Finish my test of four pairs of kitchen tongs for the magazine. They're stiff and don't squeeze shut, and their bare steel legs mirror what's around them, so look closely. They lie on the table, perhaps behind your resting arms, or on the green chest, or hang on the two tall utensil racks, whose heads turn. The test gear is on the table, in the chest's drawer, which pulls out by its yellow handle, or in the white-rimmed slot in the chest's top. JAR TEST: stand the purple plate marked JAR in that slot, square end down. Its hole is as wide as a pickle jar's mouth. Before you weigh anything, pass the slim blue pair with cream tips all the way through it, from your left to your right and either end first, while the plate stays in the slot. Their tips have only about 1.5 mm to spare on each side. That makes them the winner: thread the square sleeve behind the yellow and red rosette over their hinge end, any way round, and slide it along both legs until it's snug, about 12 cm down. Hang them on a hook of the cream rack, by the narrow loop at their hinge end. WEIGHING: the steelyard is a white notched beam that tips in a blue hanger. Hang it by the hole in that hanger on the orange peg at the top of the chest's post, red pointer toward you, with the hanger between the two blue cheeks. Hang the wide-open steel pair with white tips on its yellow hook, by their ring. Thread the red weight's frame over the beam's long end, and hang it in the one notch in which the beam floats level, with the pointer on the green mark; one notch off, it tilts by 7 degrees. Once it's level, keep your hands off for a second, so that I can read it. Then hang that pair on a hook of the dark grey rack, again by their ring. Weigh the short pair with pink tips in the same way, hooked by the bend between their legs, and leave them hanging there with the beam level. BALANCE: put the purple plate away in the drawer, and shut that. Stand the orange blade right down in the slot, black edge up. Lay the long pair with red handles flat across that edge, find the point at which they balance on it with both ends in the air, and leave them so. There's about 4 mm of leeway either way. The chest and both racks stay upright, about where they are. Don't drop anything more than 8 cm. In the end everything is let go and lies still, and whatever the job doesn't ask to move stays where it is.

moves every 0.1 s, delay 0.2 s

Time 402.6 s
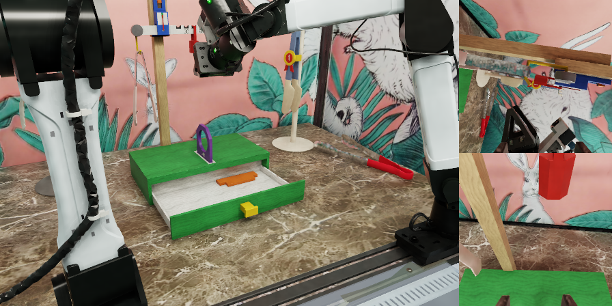C523 R485533453455546576587505549035 L440513432550518585501402521048

R512542479476499483500
R514539480478500484500
R515535483481500485500
R513526487487500488500
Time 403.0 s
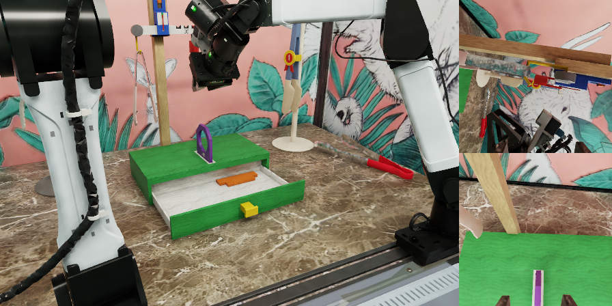C523 R484542449460567563587505549035 L440513432550518585501402521048

R512522489489500490500
R512519491490500491500
R509516492491500492500
R510517493491501492500
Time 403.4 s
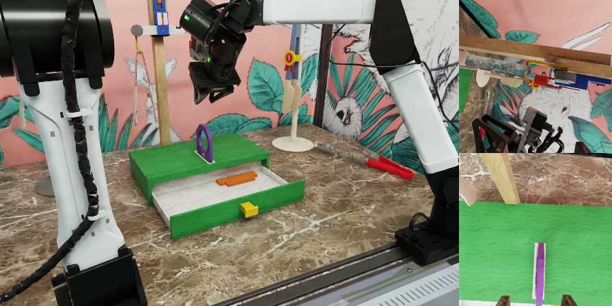C523 R486547445466578553587504549035 L440513432550518585501402521048

R510518494491501492500
R511518494491501491500
R510515496493501493500
R510511498495501494500
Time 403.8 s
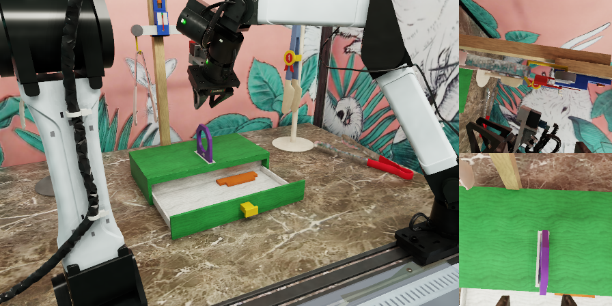C523 R486550443469583547587505549035 L440513432550518585501402521048

R510509499497500495500
R509507500498500496500
R508507501499500496500
R508507501499500496500
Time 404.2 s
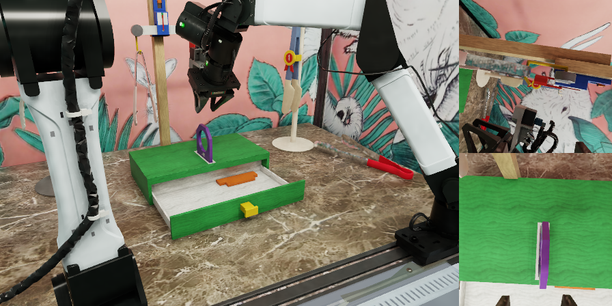C523 R486552442471585544587504549035 L440513432550518585501402521048

R507506500499500496500
R506506500499500496500
R504505499
R502504499
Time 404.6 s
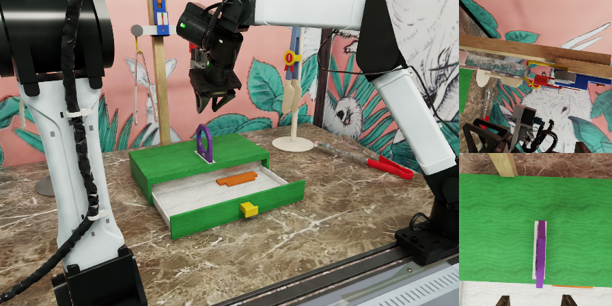C523 R487552442473586543588503548035 L440513432550518585501402521048

R500503500
R499502500
R499502500
hold
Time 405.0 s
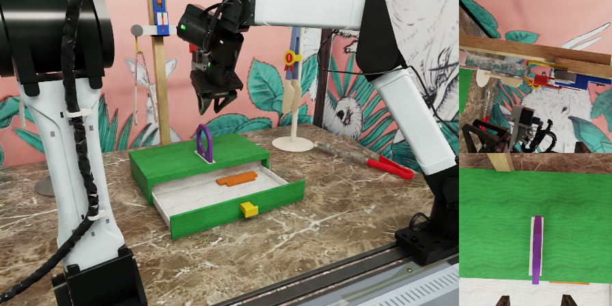C523 R488553442475587543588502548035 L440513432550518585501402521048

R499498500
R499498500
R499498501
R499498501
R499498500
R499498500
R499498501
R499498501
R499498500
R499498500
R499498500
R498504504
R497511507
R495517510501501501500
R495523512
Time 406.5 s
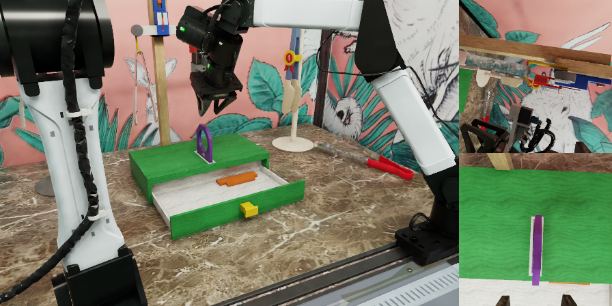C523 R488553442475587543588502548035 L440513432550518585501402521048

R496523511
R496520510
R497516508
R497514506500501500500
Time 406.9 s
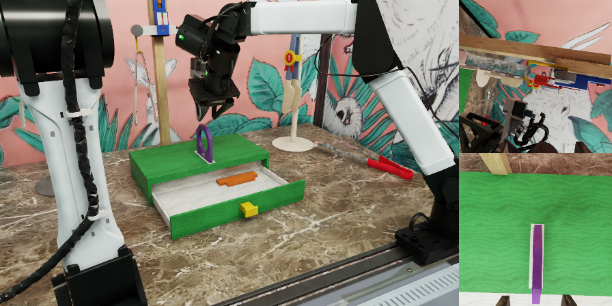C523 R487558445474586544588502547035 L440513432550518585501402521048

R498514505
R499515505
R500516505
R500516506
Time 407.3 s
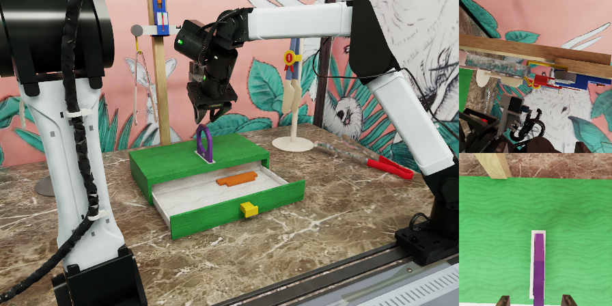C523 R485560447474586544588503547035 L440513432550518585501402521048

R500517506
R499517505
R499517505
R500514504
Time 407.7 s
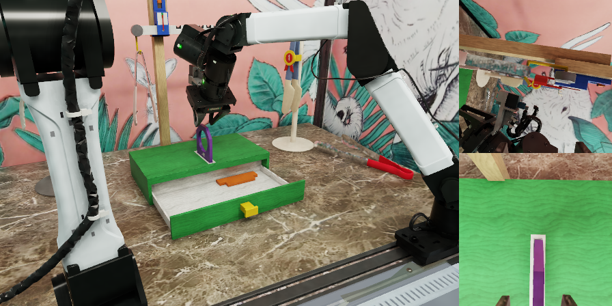C523 R485562448474586545589503546035 L440513432550518585501402521048

R501512503
R502510501
R502509500
R502509500
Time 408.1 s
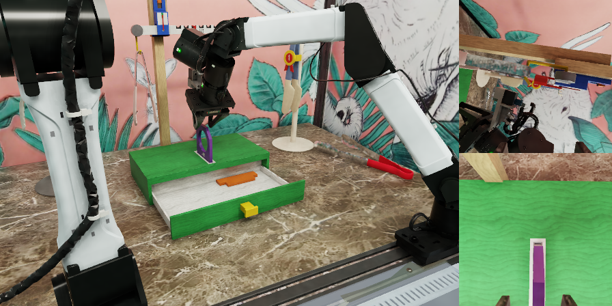C523 R484564449474586545589503546035 L440513432550518585501402521048

R502507500499499498465
R501504500499500499465
R500502500499500500487
R500503500499500500493
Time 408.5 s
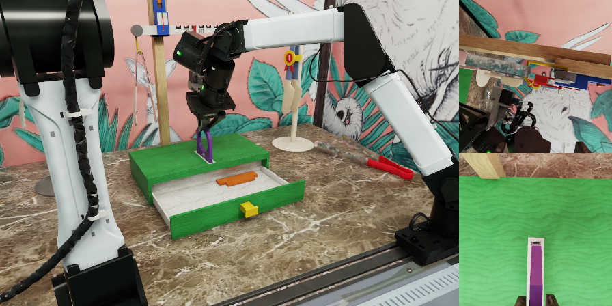C523 R485566449475586544589502546011 L440513432550518585501402521048

R500503499499500500493
R500503500499500500493
R500502500
R500502499
R500502499
R500502500
R500502499
R500502499
R500502499
R500502499
R500499500
R500496500500500500493
R500495501
R500493500
R500490500
R500488500
R501486500
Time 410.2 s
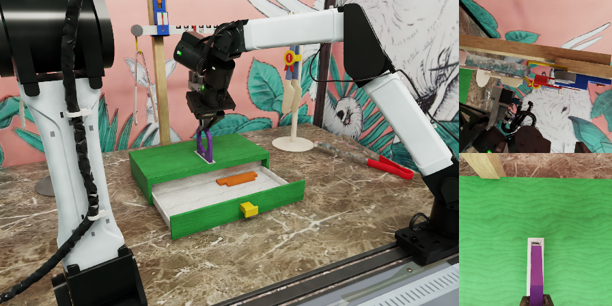C523 R485566449475586544589502546008 L440513432550518585501402521048

R501483500
R501480499
R501480499
R501482499
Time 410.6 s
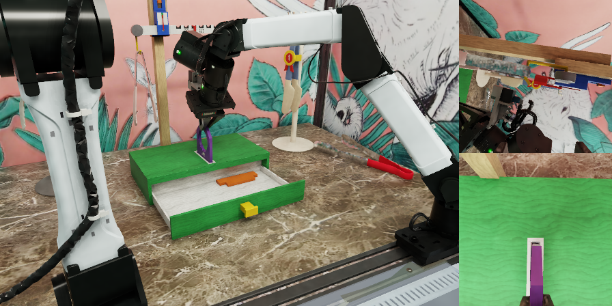C523 R485565450475587543589502546008 L440513432550518585501402521048

R501485499
R501487499
R501487499
R501488499
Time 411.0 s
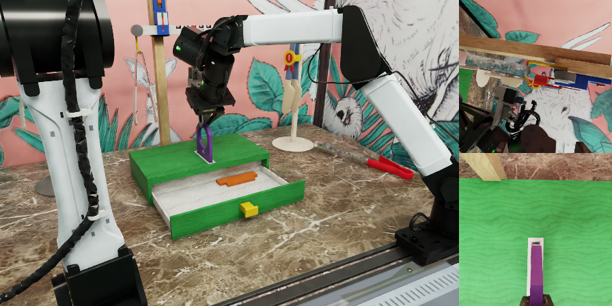C523 R485563450475587543589502546008 L440513432550518585501402521048

R501489499
R501492499
R500493501
R500493502
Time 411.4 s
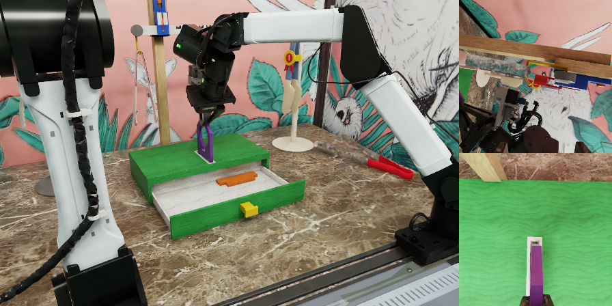C523 R485562450476587543589502546008 L440513432550518585501402521048

R500493502
R499495501
R500496501
R500497501
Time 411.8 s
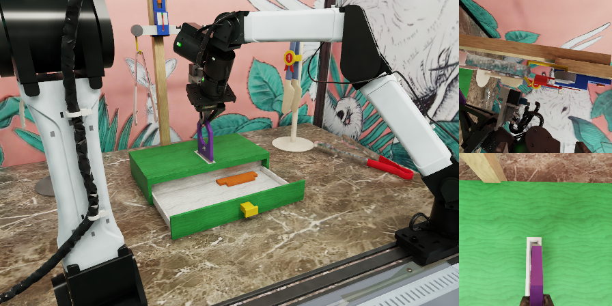C523 R485561450476587543589502546008 L440513432550518585501402521048

R500497501
R499497500
R499497500
R499497500
R499497500
R499497500
R499497501
R499497501
R499497500
R499497500
R499498500
R500498500
R500491499
R501485498500500501493
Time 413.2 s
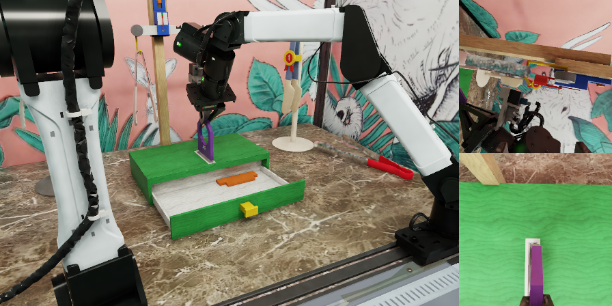C523 R485561450476586544589502546008 L440513432550518585501402521048

R501484495499501503493
R504491491497501504493
R505499486495502505493
R504503483494502507493
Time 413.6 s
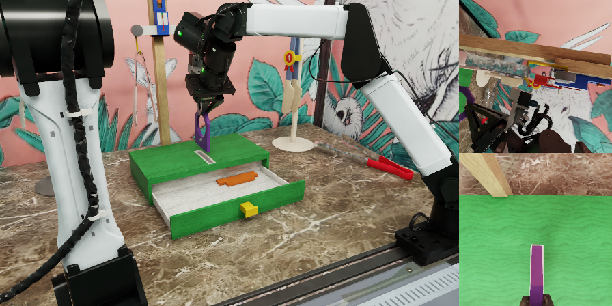C523 R484555451472584546589505546008 L440513432550518585501402521048

R499505482493502508493
R495506482493501509493
R493507482494501509493
R494508482494501509493
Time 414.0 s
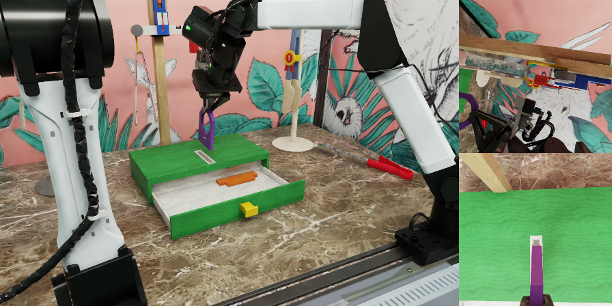C523 R487553448469584544590511543008 L440513432550518585501402521048

R494508483494501509493
R494507483494501510493
R494507483494501510493
R494507483495500510493
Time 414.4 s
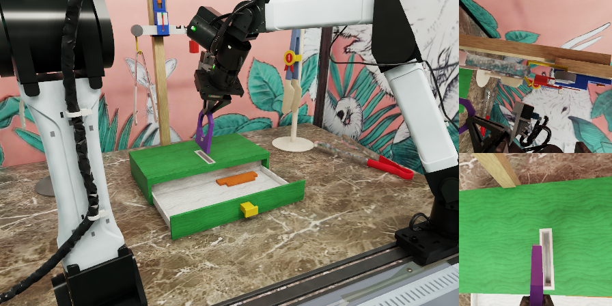C523 R487554445463583542589519541008 L440513432550518585501402521048

R494507483495500509493
R494508483495500509493
R494508483494501509493
R495509483494501509493
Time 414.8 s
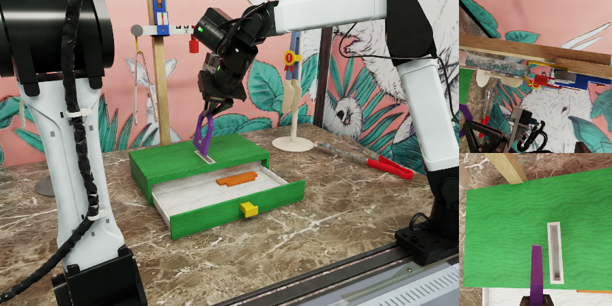C523 R488554441457580541588527539008 L440513432550518585501402521048

R495508483494501510493
R495508482495500510493
R495508482495500510493
R495508482495500510493
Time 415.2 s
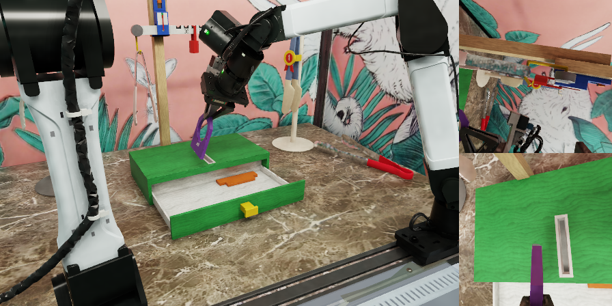C523 R488555438452578540586535537008 L440513432550518585501402521048

R495508482494500509493
R495508482494501509493
R496508482494501510493
R497509481494501510493
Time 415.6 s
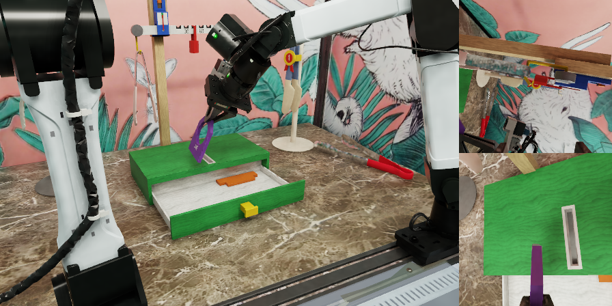C523 R489556435446575539584542534008 L440513432550518585501402521048

R498511477493501512493
R498511473493502514493
R498513471492502515493
R497513472492502515493
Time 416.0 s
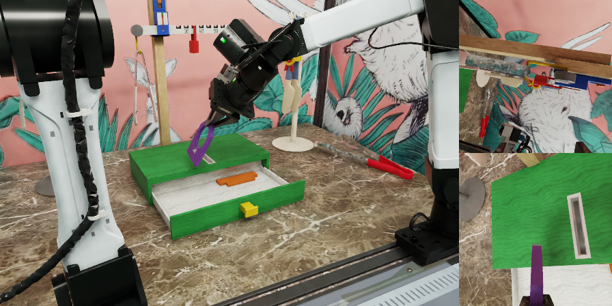C523 R490558430441571538581551531008 L440513432550518585501402521048

R496512475493503515493
R497513476493503515493
R497513478493504514493
R498513481494504513493
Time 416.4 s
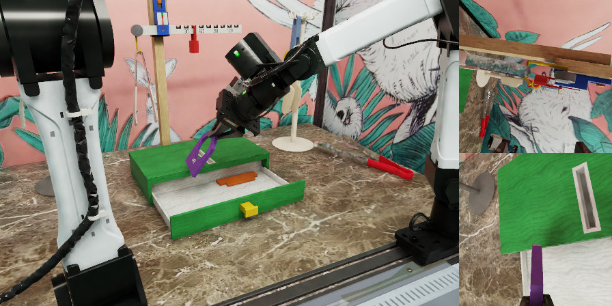C523 R492562423434566536575561526008 L440513432550518585501402521048

R498512486495505511493
R498513489495505510493
R499514491495505509493
R499515491496504508493
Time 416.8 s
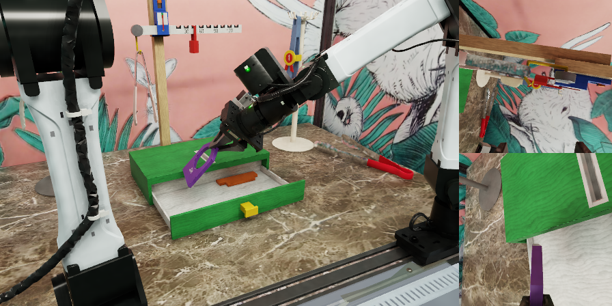C523 R492566417429561535569570520008 L440513432550518585501402521048

R500517491496504507493
R500518491496503506493
R500521492496503505493
R500524494497502503493
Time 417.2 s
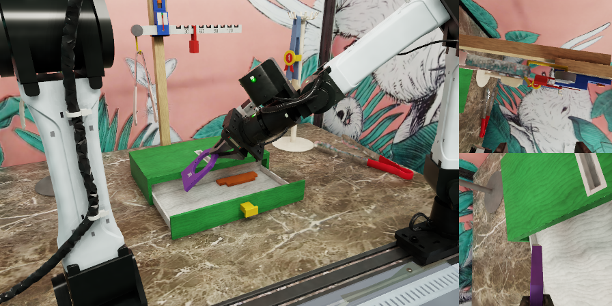C523 R493569415426556536564575515008 L440513432550518585501402521048

R499525495
R500525496
R501525495
R501526495
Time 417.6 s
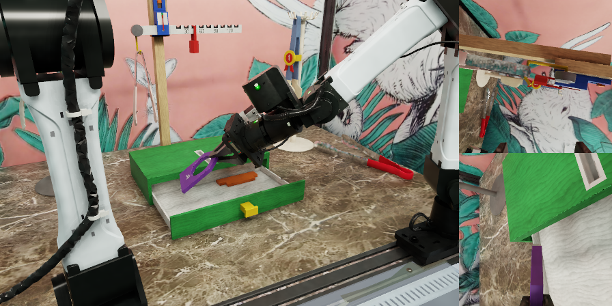C523 R493571415424553537561579512008 L440513432550518585501402521048

R502528494498500498493
R502530494498500497493
R503528494498500497493
R502524495498499497493
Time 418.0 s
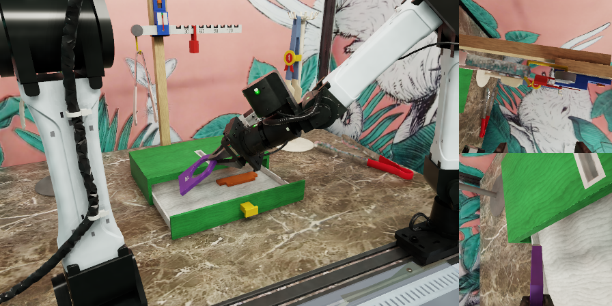C523 R492572415423552538560579512008 L440513432550518585501402521048

R503522495498499497493
R503521495498499497493
R503522495498499497493
R504522494498499496493
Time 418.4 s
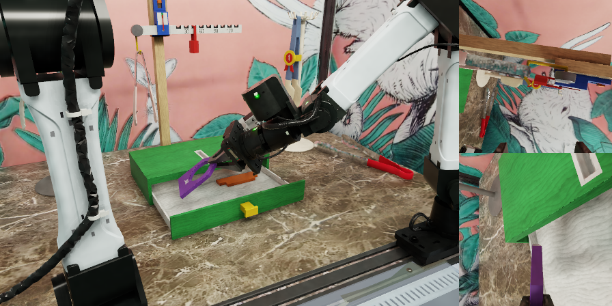C523 R492574415423552538559580511008 L440513432550518585501402521048

R504523494498499496493
R504520495498499496493
R502511496
R499502498
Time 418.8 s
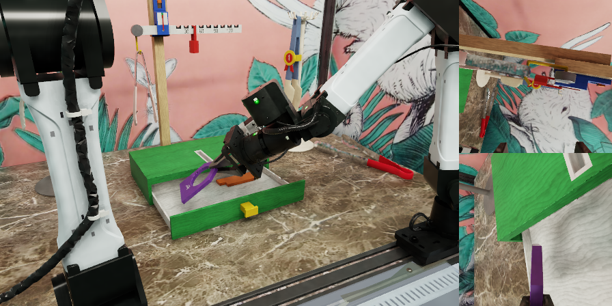C523 R493577414425554537561578511008 L440513432550518585501402521048

R498498498
R499499498
hold
hold
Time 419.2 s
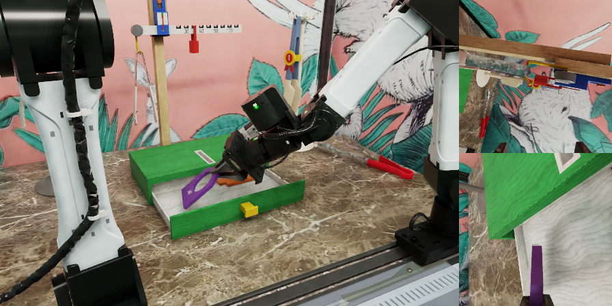C523 R493579414425555537562578510008 L440513432550518585501402521048

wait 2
R500502500
R500504500
R500506500
R500508500
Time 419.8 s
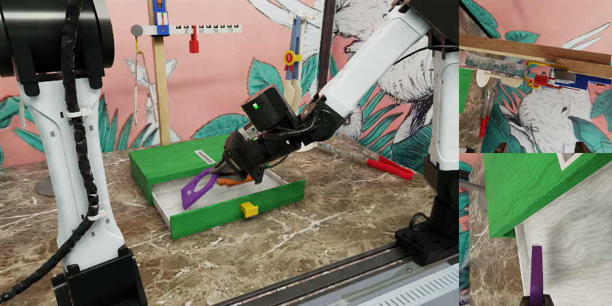C523 R493579413425555536562578510008 L440513432550518585501402521048

R501509500
R501509500
R501508500
R500508500
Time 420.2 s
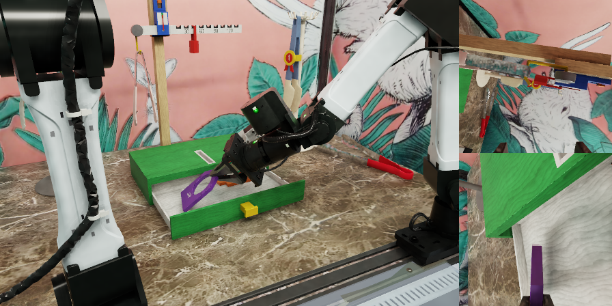C523 R493581413425555536562578510008 L440513432550518585501402521048

R500507500
R500506500
R500506500
R500506500
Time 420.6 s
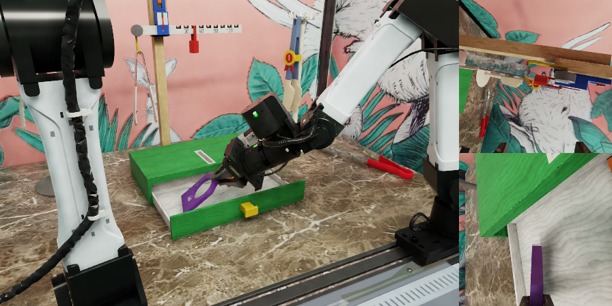C523 R493583413425555536562578510008 L440513432550518585501402521048

R500505500
R501504500
R501503500
R501503500
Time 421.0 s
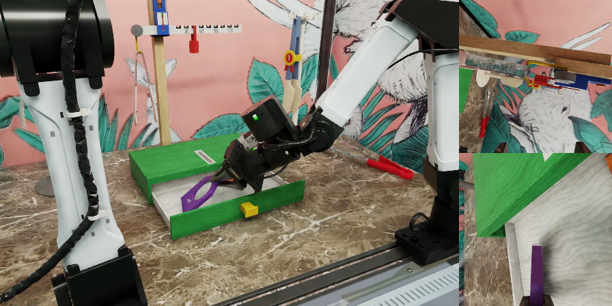C523 R493584413425555536562578510008 L440513432550518585501402521048

R501503500
R501503500
R501502500
hold
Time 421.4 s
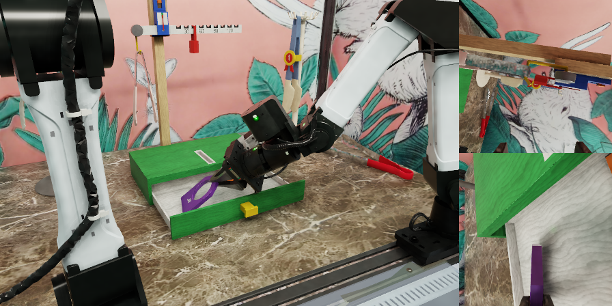C523 R493584413424555536561578510008 L440513432550518585501402521048

hold
hold
R500500500500500500514
R500500500500500500512
R509494496500500500510
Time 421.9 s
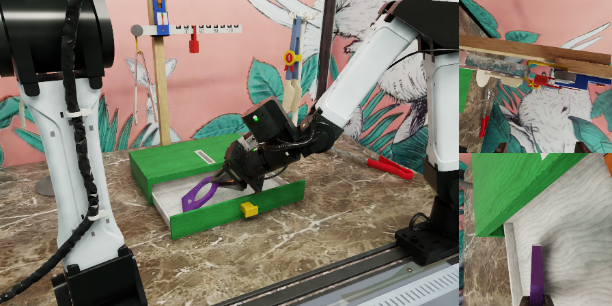C523 R493585413425555536562578510008 L440513432550518585501402521048

R518488491
R523479489
R521468491
R516463496
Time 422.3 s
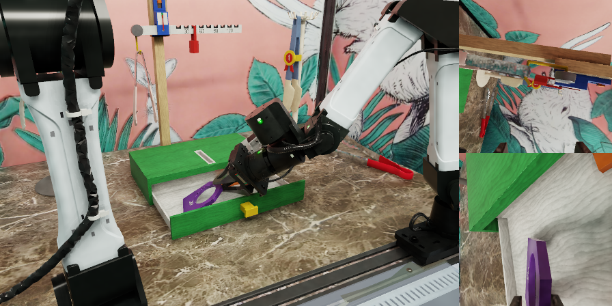C523 R496585411425556535563577511019 L440513432550518585501402521048

R514467499
R512481501501502497500
R508490503501502496500
R504494503501502497500
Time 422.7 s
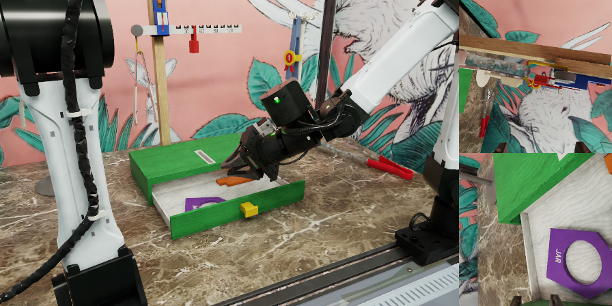C523 R500574408422553534559580511019 L440513432550518585501402521048

R501492503
R499489504
R498488504
R499489503
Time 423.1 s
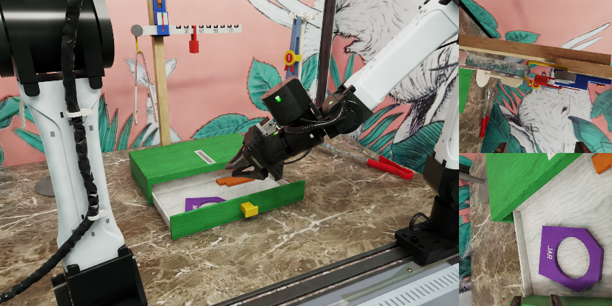C523 R502575408425556534563577511019 L440513432550518585501402521048

R500493502
R501496502
hold
hold
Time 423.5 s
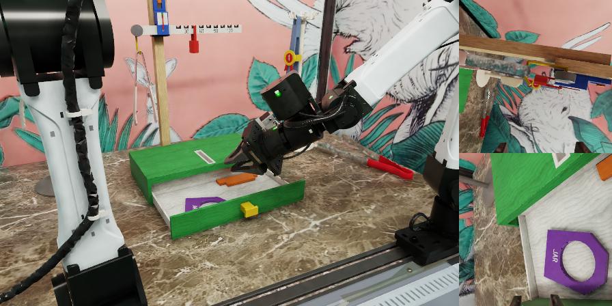C523 R501572409425555536562578511019 L440513432550518585501402521048

hold
hold
R502504508502498494540
R504508516504495486540
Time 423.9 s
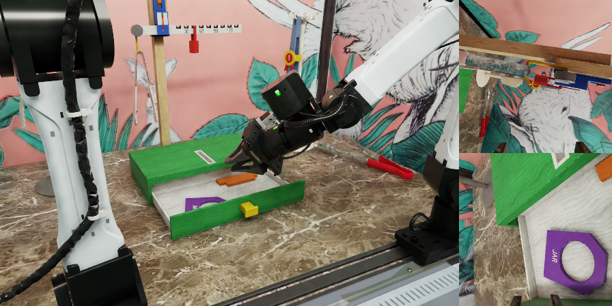C523 R502572409425555536562578511019 L440513432550518585501402521048

R506512521506493480540
R510519524506491476535
R514529520506489472526
R517535518505487469509
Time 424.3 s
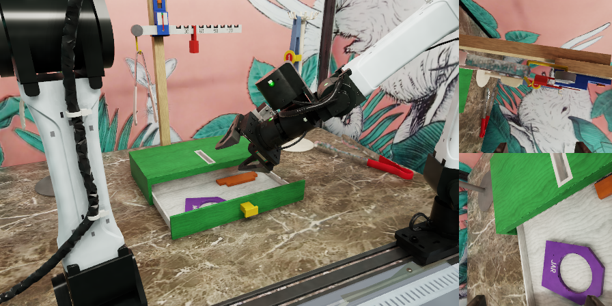C523 R501570414429559538567572515076 L440513432550518585501402521048

R517534518505487469500
R517532519504487469500
R518531519504487469500
R520531519504487469500
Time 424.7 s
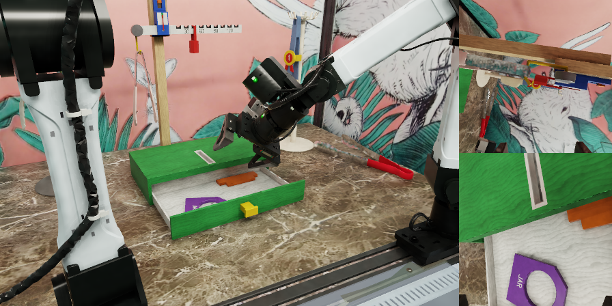C523 R503574422442572538581553524092 L440513432550518585501402521048

R521530517503488471500
R520528515502489473500
R519525514502491476500
R516521509501493482500
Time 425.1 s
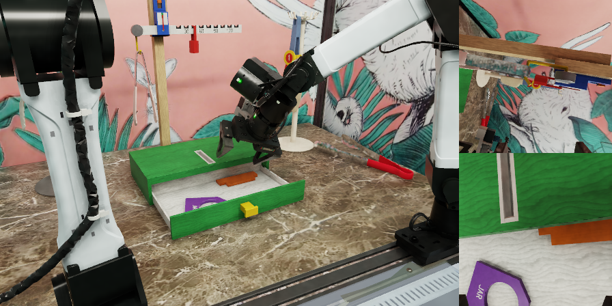C523 R506578429457582537588531535092 L440513432550518585501402521048

R515519508501494484500
R514518508501495486500
R512518510501496486500
R512518510501496486500
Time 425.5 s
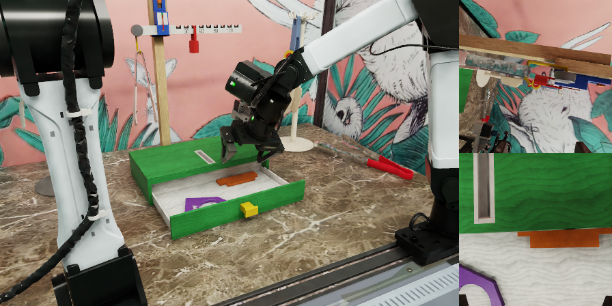C523 R508580432466587536589518541092 L440513432550518585501402521048

R512518510501496486500
R512517509501496487500
R511516507500498489500
R510515505499498491500
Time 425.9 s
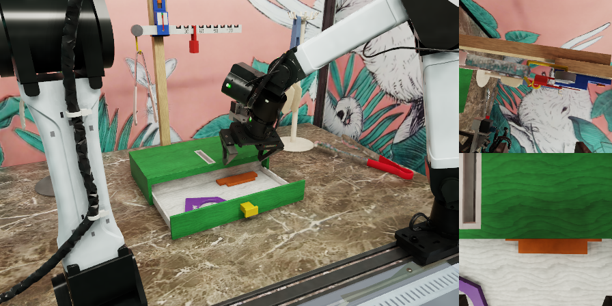C523 R509581435472588537589510544092 L440513432550518585501402521048

R508514503499499493500
R508514502499499494500
R507514502499500494500
R507514502498500495500
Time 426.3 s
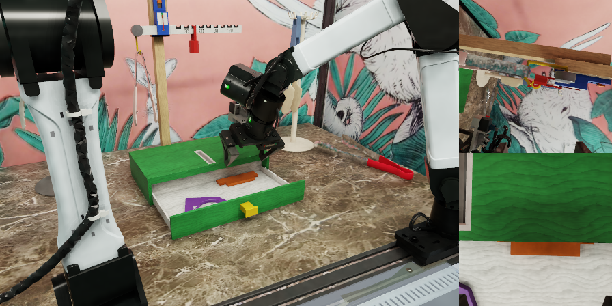C523 R510581436475589538589506545092 L440513432550518585501402521048

R506512502498500495500
R504507501
R501502499
hold
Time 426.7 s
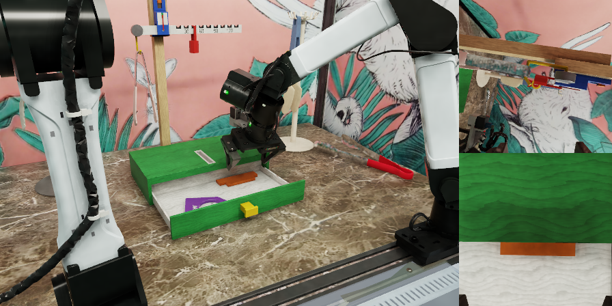C523 R511585436479591537589503545092 L440513432550518585501402521048

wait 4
R498507502
R497512505
R496515506
R496511506
